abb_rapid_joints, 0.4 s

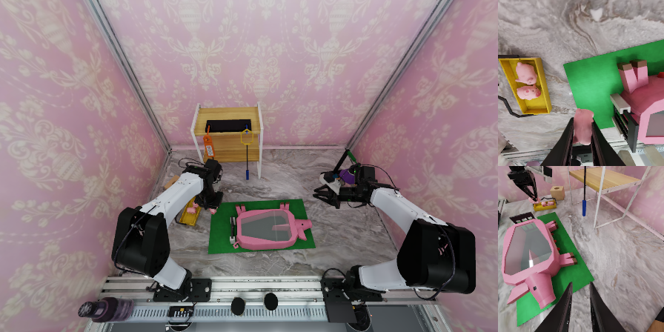R joints -10 87 54 -36 -55 -64, 325 -225 154, 35 77 -54, 90 -43 -2, 25. L joints -16 95 71 -64 0 -5, 288 222 108, 4 -2 -100, -19 -98 1, 23. Camera -51 64 797, 63 0 -77, 0 -100 0
T_ROB_R: MoveAbsJ [-9.9,86.7,54.1,-36.2,-55.2,-63.7], vmax, fine, tool0;
T_ROB_R: g_MoveTo 25.2;
T_ROB_L: MoveAbsJ [-15.7,94.6,71.1,-63.9,0.3,-5.5], vmax, fine, tool0;
T_ROB_L: g_MoveTo 22.9;

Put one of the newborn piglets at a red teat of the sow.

T_ROB_L: MoveAbsJ [-23.8,100.3,77.9,-64.9,1.8,-18.8], vmax, fine, tool0;
T_ROB_L: g_MoveTo 21.4;
